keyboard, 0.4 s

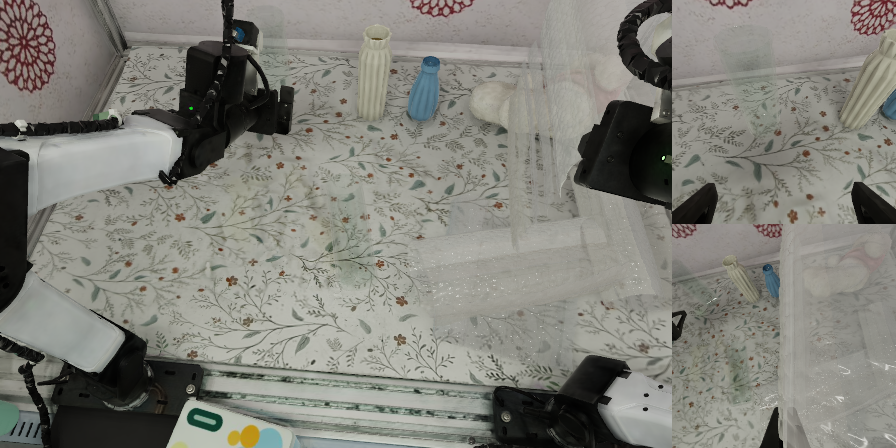R 238 320 281, -6 67 74, 97 22 -12, 3. L -119 511 560, 20 46 86, 97 1 -23, 90. Camera 692, 0 85 52, 100 0 0

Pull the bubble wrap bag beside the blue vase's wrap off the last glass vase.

R> d36 f2 s3 e1 x3 L> d27 f5 s39 k9 q3 j1
